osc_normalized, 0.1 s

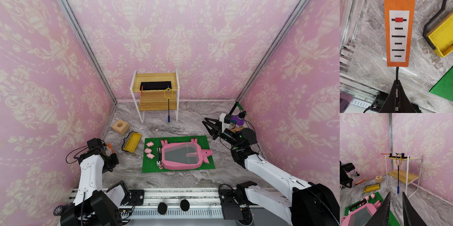R 308 -125 291, 61 78 12, 79 -62 -1, 25. L 149 397 73, 13 6 -99, 49 -87 1, 4. Camera -51 64 797, 63 0 -77, 0 -100 0

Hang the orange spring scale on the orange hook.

[0.000, 0.000, 0.000, 0.000, 0.000, 0.000, 0.47, -0.011, 0.007, -0.041, -0.009, 0.020, 0.011, 1.00]
